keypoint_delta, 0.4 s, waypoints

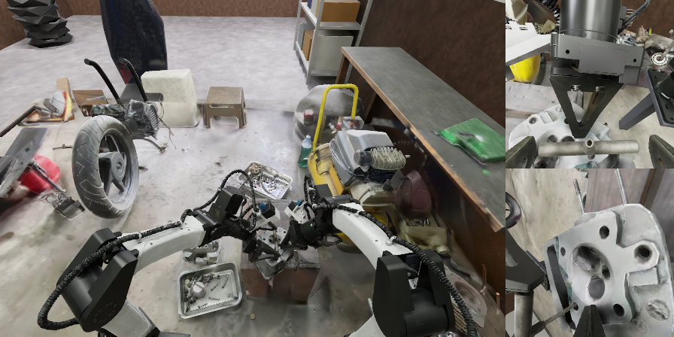R 102 679 343, -66 75 -4, 74 66 12, 0. L 70 639 337, 90 43 -10, -1 -21 -98, 94. Camera 1118, 1 71 70, 100 -1 0

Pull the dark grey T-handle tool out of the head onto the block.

R501506501506506501507505501 L500499502503501503499501503
